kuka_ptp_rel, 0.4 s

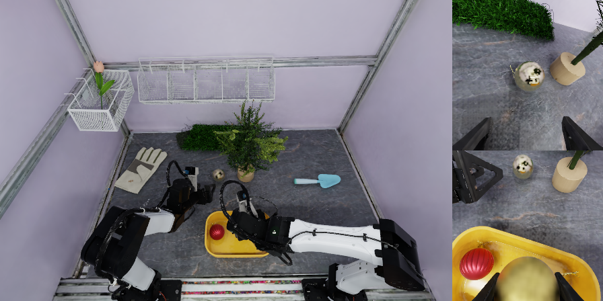R joints 70 84 56 -31 32 42, 205 -8 122, 65 22 -73, 31 -95 -1, 57. L joints -21 90 28 35 9 -20, 364 134 71, 76 -46 -46, -30 -88 38, 72. Camera -121 46 879, 64 0 -77, -1 -100 -1

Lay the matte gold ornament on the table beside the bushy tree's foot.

R: PTP_REL {A1 -9.28, A2 -14.12, A3 -13.01, A4 8.94, A5 -6.52, A6 -8.43}
R: GRIP(51.3)
L: PTP_REL {A1 -2.26, A2 -10.04, A3 4.78, A4 -24.48, A5 -0.65, A6 11.96}
L: GRIP(73.3)
